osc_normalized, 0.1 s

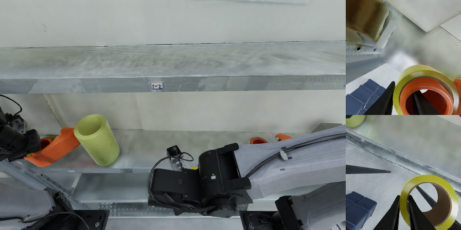R 74 -24 100, 39 19 -90, 42 -91 0, 18. L 199 501 96, 26 22 -94, 57 -82 -4, 33. Camera -90 -5 557, 72 2 -69, 1 -100 -1

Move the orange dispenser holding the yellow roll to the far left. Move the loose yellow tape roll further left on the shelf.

[0.000, 0.000, 0.000, 0.000, 0.000, 0.000, 1.00, 0.053, -0.001, -0.048, -0.015, 0.001, 0.030, 0.99]
